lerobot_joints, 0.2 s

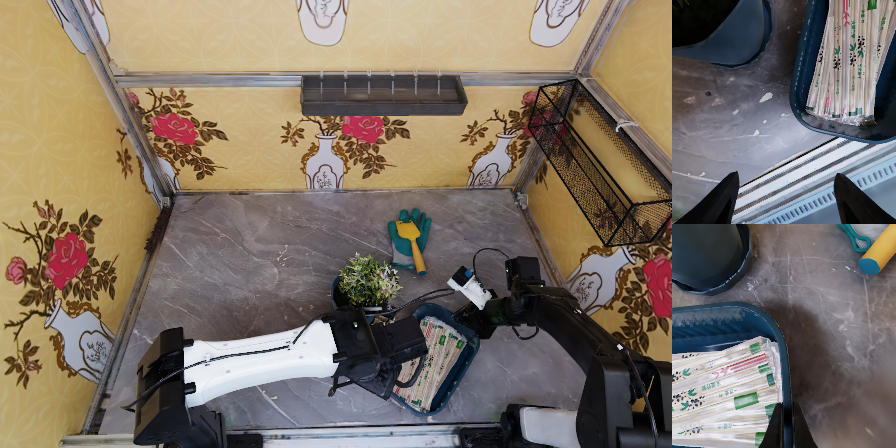R joints -5 75 39 -38 -33 -44, 256 -240 73, 31 52 -80, 71 -68 -17, 6. L joints -76 92 80 -67 -11 -44, 113 -5 154, 23 -13 -97, -50 -87 0, 73. Camera -137 62 882, 65 -2 -76, -3 -100 0
{"right_j1.pos": -5.3, "right_j2.pos": 74.8, "right_j3.pos": 39.4, "right_j4.pos": -37.8, "right_j5.pos": -33.2, "right_j6.pos": -44.1, "right_grip.pos": 6, "left_j1.pos": -75.6, "left_j2.pos": 92.0, "left_j3.pos": 80.4, "left_j4.pos": -67.2, "left_j5.pos": -11.1, "left_j6.pos": -44.3, "left_grip.pos": 79}

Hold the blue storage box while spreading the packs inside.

{"right_j1.pos": -6.9, "right_j2.pos": 78.5, "right_j3.pos": 39.2, "right_j4.pos": -37.7, "right_j5.pos": -37.9, "right_j6.pos": -51.5, "right_grip.pos": 0, "left_j1.pos": -77.7, "left_j2.pos": 109.5, "left_j3.pos": 97.8, "left_j4.pos": -70.4, "left_j5.pos": -10.7, "left_j6.pos": -52.0, "left_grip.pos": 78}
